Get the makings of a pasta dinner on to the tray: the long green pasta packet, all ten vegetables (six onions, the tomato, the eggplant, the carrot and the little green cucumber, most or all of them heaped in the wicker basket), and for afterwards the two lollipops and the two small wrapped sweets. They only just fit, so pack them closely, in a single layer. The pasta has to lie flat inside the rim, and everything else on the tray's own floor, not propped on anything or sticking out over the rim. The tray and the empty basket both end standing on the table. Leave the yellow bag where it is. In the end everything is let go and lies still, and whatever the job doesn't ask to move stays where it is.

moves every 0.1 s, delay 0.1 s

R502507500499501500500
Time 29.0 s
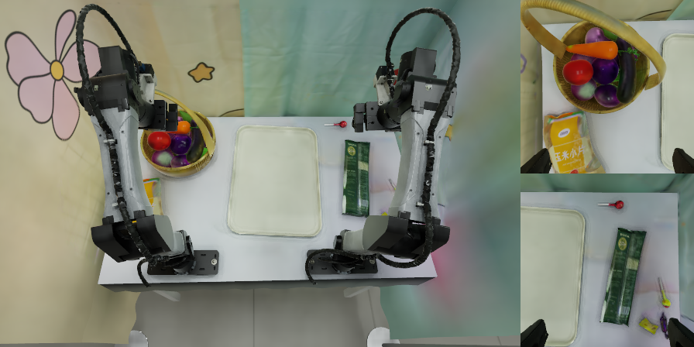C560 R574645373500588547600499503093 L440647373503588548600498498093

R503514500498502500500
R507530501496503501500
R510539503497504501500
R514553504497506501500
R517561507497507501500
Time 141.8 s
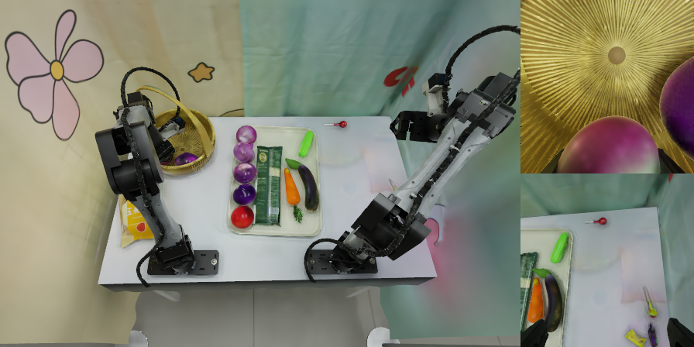C560 R596642368492579561599510500093 L424712391503599516571509430065

L496493499501501500504
L496493499
L496492500
L496492500
L497493502
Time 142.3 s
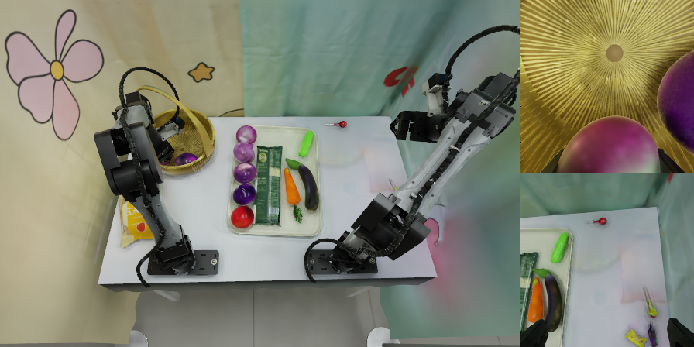C560 R596642368492579561599510500093 L424712390504599515570508429065

L498493503
L499496503
L500498501
hold
hold
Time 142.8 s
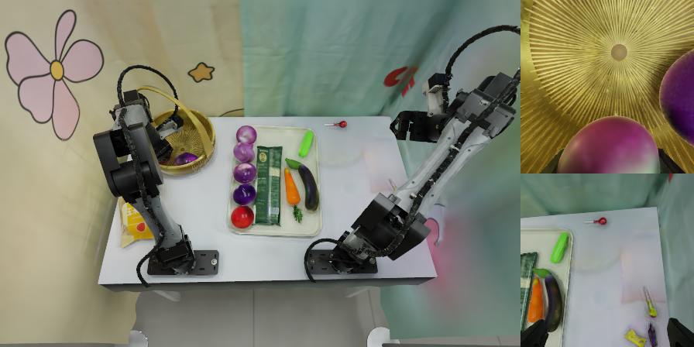C560 R596642368492579561599510500093 L423710391504598517570510429065

L499494500503503499500
L498487500506506498500
L497480500509509497500
L497477499511512496500
L499477498512513496500
L500478497512514496500
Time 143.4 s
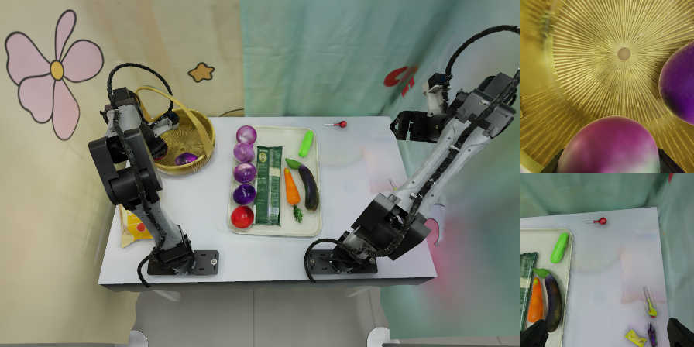C560 R596642368492579561599510500093 L421703391508596527565515426065

L504481496511515496500
L507483495511515496500
L509487494510514496500
L510489492509513496500
L512491491508511496500
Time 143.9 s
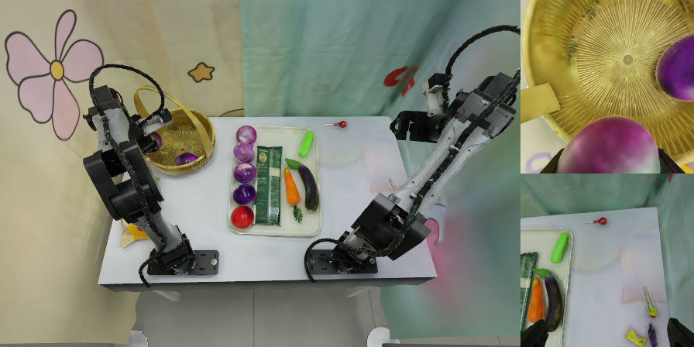C560 R596642368492579561599510500093 L420692390515590541554527420065

L513492490507510497500
L515493489507509497500
L515492488506508497500
L522489482506507496500
L528485477506507496500
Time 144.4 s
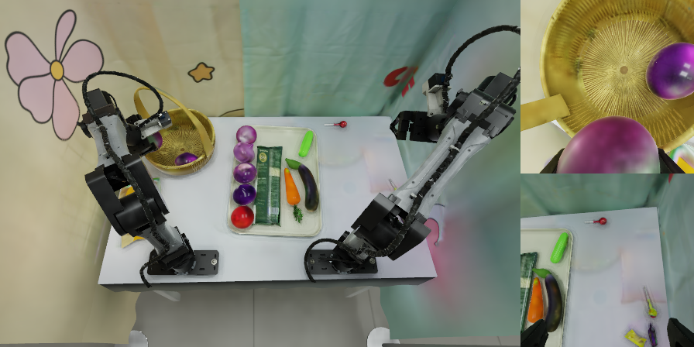C560 R596642368492579561599510500093 L423685387520585549546536419065

L543483468504504495500
L554481463501501495500
L567488463495496493500
L574496466489492492500
L572509475483486492500
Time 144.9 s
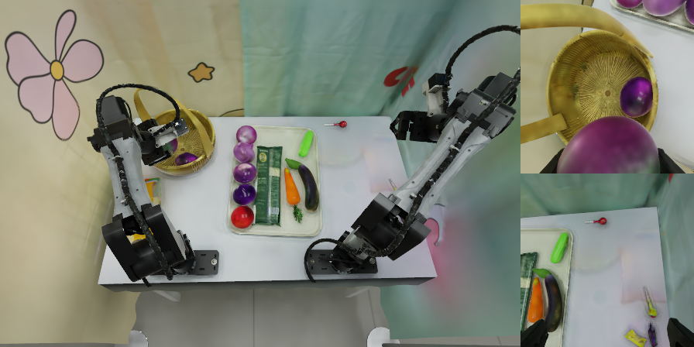C560 R596642368492579561599510500093 L442673374525580555541543420065

L565518483480480493500
L559524498479476495500
L554525510481473497500
L552524529484473499500
L554519546488473501500
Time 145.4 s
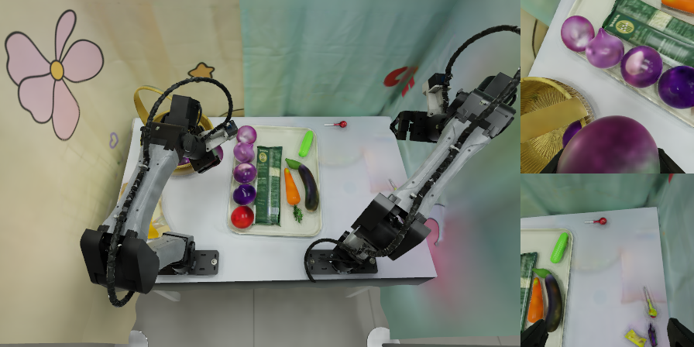C560 R596642368492579561599510500093 L474676368526588539549522416065

L555518561492475502500
L556516568495478502500
L553520572497481502500
L550524572497484502500
L544530568496488503500
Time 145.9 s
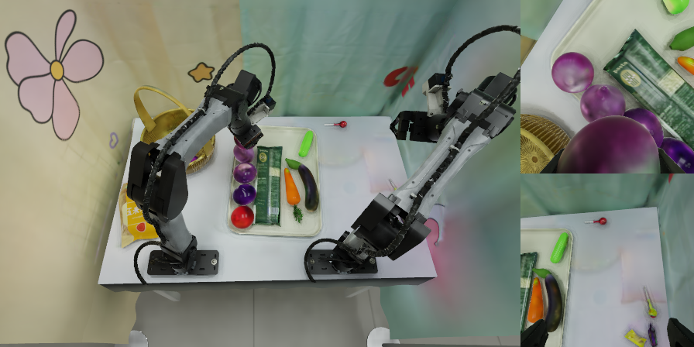C560 R596642368492579561599510500093 L498683391517594530565512425065

L539534563495490504500
L530537552495492505500
L524538541495494505500
L514535524495496506500
L509532513496497505500
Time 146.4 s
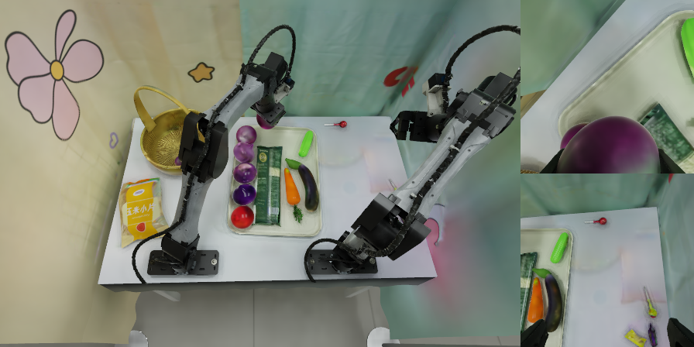C560 R596642368492579561599510500093 L513692416515595529571510431065

L503525503496497505500
L502519500497498504500
L502516501499498504500
L503517501499498504500
L502518501499498504500
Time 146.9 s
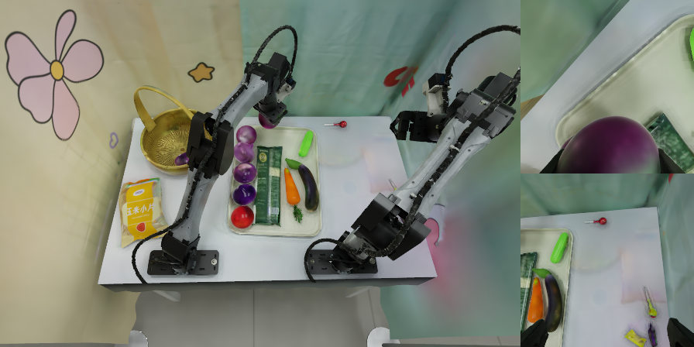C560 R596642368492579561599510500093 L514695418513596526572509431065

L503518501499499504500
L502516501499499503500
L501511502
L500504502
L500500502
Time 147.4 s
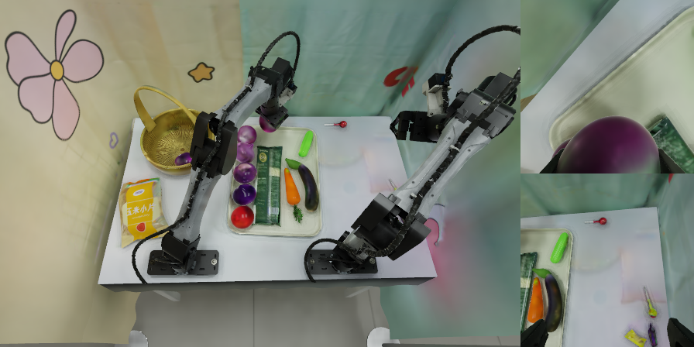C560 R596642368492579561599510500093 L515700417510596525572510432065

hold
hold
hold
hold
hold
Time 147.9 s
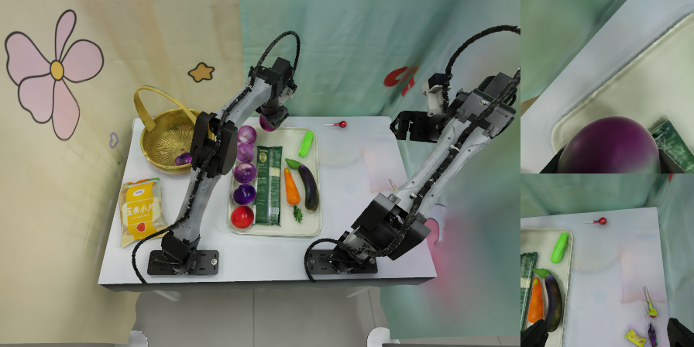C560 R596642368492579561599510500093 L515699418510596526573511432065

L499508499500500499500
L499515500501501498500
L500523500
L502520504504501497500
L505510509506501496500
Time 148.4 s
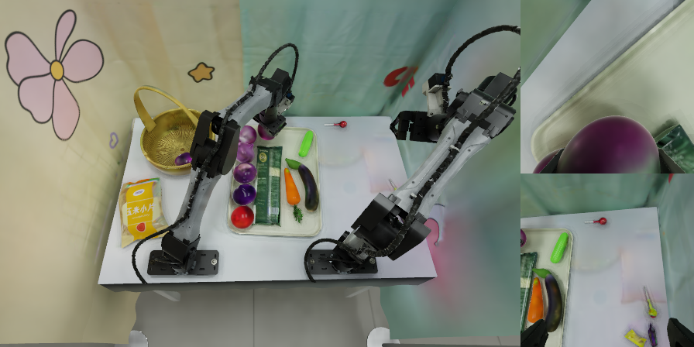C560 R596642368492579561599510500093 L513711415507597522572510432065

L505503511507501495500
L505494511507501495500
L504491508505501496500
L504485506504501497514
L503484505504501497509
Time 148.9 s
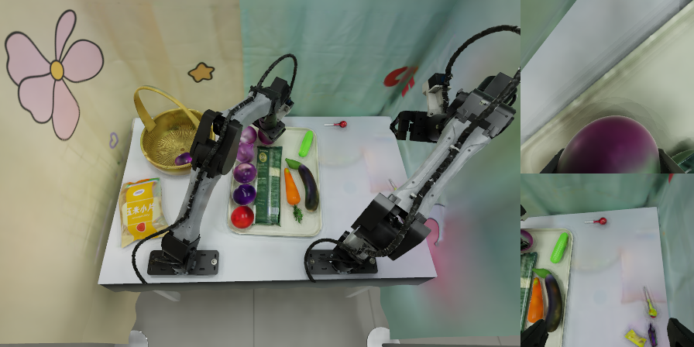C560 R596642368492579561599510500093 L514717417509597524573511432067

L503473503503501497505
L503463501503501498500
L499450493504499497500
L494440487505496496500
L482441473507492494500
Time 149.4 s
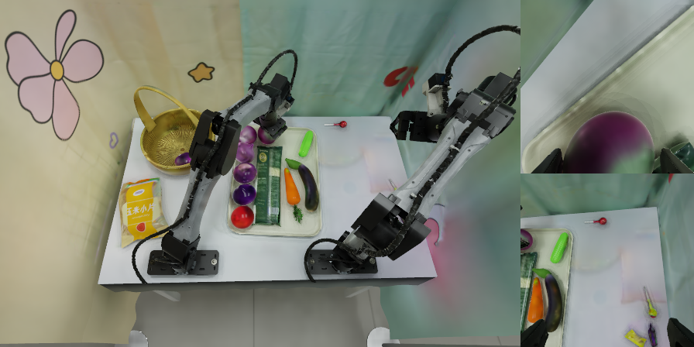C560 R596642368492579561599510500093 L514711417510596526573511433075

L473449461507488493500
L463463451508484491506
L461467453510481488506
L456470452512479485506
L451469452514477483500
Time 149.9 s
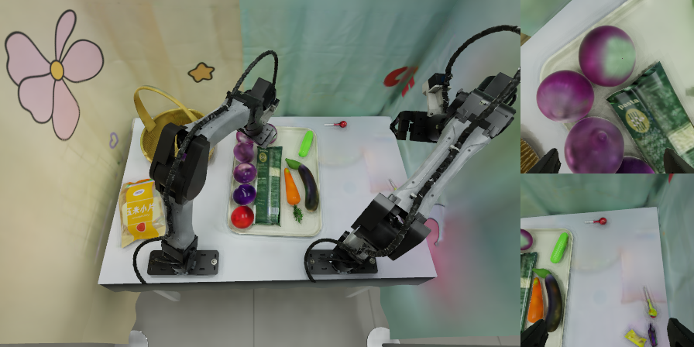C560 R596642368492579561599510500093 L501696396513593533583508444080

L445471454514475481500
L444473454513476480500
L440479458510477479500
L437485459506480478500
L437494468499484480500
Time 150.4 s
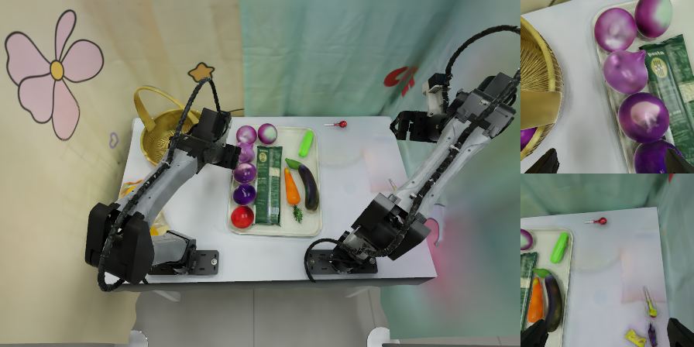C560 R596642368492579561599510500093 L475686375519583553596495474082

L442503473492490482500
L450515486482498485500
L457523495474505487500
L469519509473512490500
L476513517476515494500
